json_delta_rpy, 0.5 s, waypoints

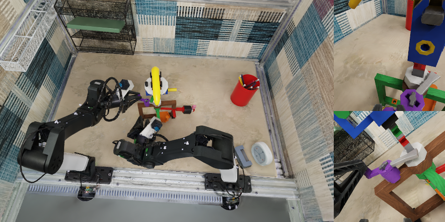R 209 78 160, 99 2 -15, -8 -78 -62, 31. L 316 114 182, 46 -85 -26, -88 -47 -2, 13. Camera -184 -28 946, 49 1 -87, 6 -100 2

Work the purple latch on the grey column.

{"right": {"position": {"x": 0.0, "y": 0.0, "z": -0.1}, "rotation": {"roll": -0.1, "pitch": 0.0, "yaw": 0.0}}, "left": {"position": {"x": 0.7, "y": 0.9, "z": -0.6}, "rotation": {"roll": 0.1, "pitch": 0.0, "yaw": 0.0}, "grip": 0.37}}
